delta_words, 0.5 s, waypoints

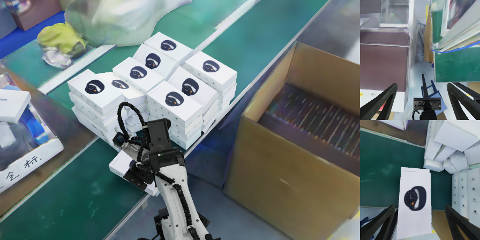R -113 801 491, -41 78 47, 52 -23 83, 94. L -544 598 89, -36 88 30, 65 1 76, 94. Camera 912, 0 78 63, 100 1 0

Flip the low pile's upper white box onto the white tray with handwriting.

R right 3 down 48 near 8 tipnear 15 cw 1 tipright 2 L right 22 down 3 away 5 tipaway 3 tipright 4
